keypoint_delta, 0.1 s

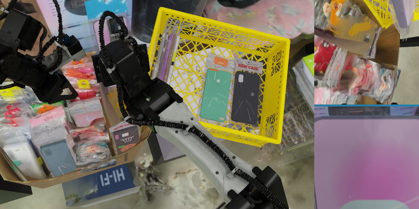R -42 709 355, -27 59 76, 95 4 30, 76. L -151 749 272, 55 83 0, 56 -37 -74, 39. Camera 928, 8 95 30, 100 -8 0

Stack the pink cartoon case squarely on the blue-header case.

R506502525563527516551521464 L516521500489513512496492536
